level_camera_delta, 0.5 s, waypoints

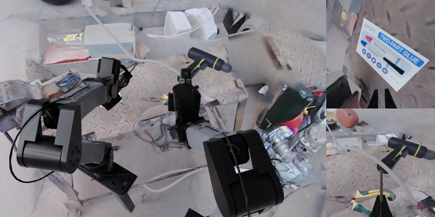R 69 664 487, 3 43 90, 100 -1 -2, 3. L -223 719 504, -32 81 50, 63 58 -53, 12. Camera 771, 0 85 53, 100 0 0

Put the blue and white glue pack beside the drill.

R500500500500500500497 L502486520484456483514
